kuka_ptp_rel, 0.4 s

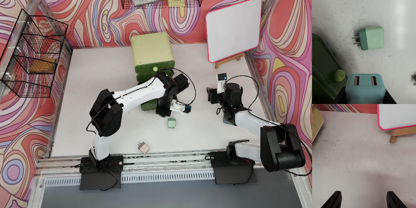R joints 6 68 19 19 -1 -1, 335 -261 101, 86 12 -50, 13 -99 -1, 58. L joints -55 112 94 -73 -2 49, 213 2 106, 2 3 -100, -97 25 -1, 41. Camera -188 39 933, 47 0 -88, -4 -100 -2

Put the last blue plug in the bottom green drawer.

R: GRIP(58.6)
L: PTP_REL {A1 4.44, A2 9.14, A3 17.28, A4 -8.85, A5 -3.20, A6 20.83}
L: GRIP(25.4)
